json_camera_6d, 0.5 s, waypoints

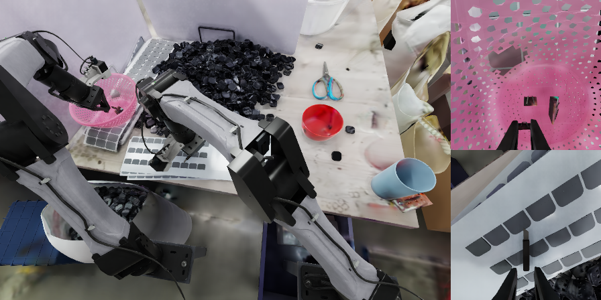R -100 -4 587, 6 42 91, -77 -56 31, 20. L -395 -141 644, 15 23 96, 94 27 -21, 15. Camera 553, -8 -44 -90
{"right": {"position": [-0.100, -0.004, 0.587], "rotation": [-0.634, 0.716, -0.293, -0.772, -0.558, 0.306], "gripper": 0.020}, "left": {"position": [-0.395, -0.141, 0.644], "rotation": [0.309, -0.934, 0.178, 0.939, 0.270, -0.214], "gripper": 0.015}}

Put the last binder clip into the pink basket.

{"right": {"position": [-0.101, -0.005, 0.586], "rotation": [-0.634, 0.716, -0.293, -0.772, -0.560, 0.302], "gripper": 0.021}, "left": {"position": [-0.393, -0.135, 0.648], "rotation": [0.308, -0.930, 0.198, 0.937, 0.261, -0.233], "gripper": 0.012}}
